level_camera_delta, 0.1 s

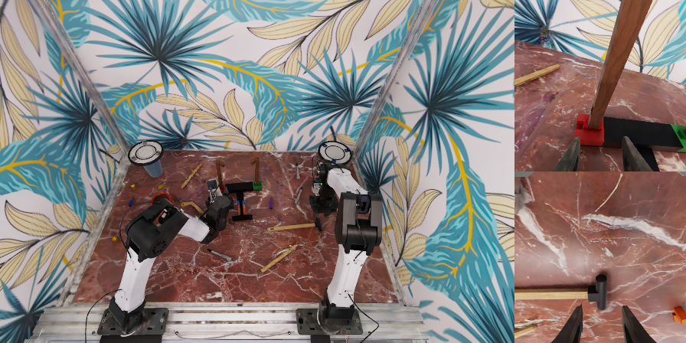R 271 857 470, 3 99 -10, 99 -2 11, 39. L -134 842 571, -6 26 96, 97 -22 11, 38. Camera 911, 2 78 63, 100 -2 0

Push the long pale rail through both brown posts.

R500506502501500500501 L500500500500500500501
